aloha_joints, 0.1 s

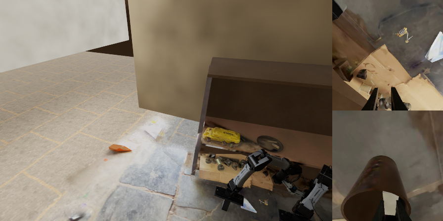R joints -27 108 40 -21 0 -97, 227 -335 106, 2 -1 -100, 94 -33 3, 17. L joints -62 108 83 -58 -13 65, 212 -95 268, 25 0 -97, -78 59 -20, 20. Camera -866 368 1417, 78 35 -53, 41 -91 0
[-1.078, 1.884, 1.452, -1.016, -0.220, 1.135, 0.21, -0.470, 1.884, 0.698, -0.363, 0.003, -1.701, 0.19]

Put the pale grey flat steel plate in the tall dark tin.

[-1.131, 2.105, 1.362, -0.890, -0.224, 1.028, 0.19, -0.486, 1.939, 0.664, -0.310, -0.003, -1.708, 0.00]
